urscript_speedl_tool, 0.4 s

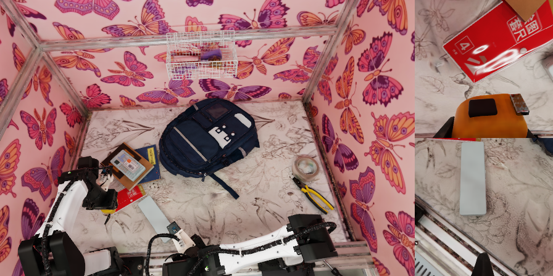R -102 852 140, -40 77 50, 79 1 62, 0. L -397 892 281, 0 100 -2, 100 0 0, 55. Camera 983, -2 84 54, 100 3 0

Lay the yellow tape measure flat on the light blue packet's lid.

speedl(in_tool([0.000, 0.000, 0.000, 0.00, 0.00, 0.00]), a=5) # right
rq_move(255) # right
speedl(in_tool([-0.034, 0.134, 0.001, -0.01, 0.00, -0.51]), a=5) # left
rq_move(118) # left
